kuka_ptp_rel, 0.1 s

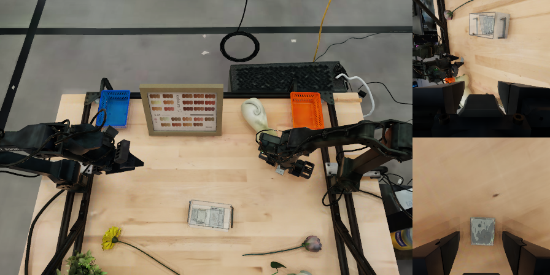R joints -17 87 37 -41 0 99, 60 -264 19, -1 -3 -100, 44 90 -3, 48. L joints 1 47 51 -45 1 -89, -12 203 255, -4 -75 -66, 2 66 -75, 45. Camera -275 -10 1047, 40 2 -91, 1 -100 -1

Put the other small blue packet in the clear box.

R: PTP_REL {A1 0.13, A2 0.21, A3 -0.30, A4 0.53, A5 0.00, A6 0.11}
R: GRIP(48.5)
L: GRIP(45.5)
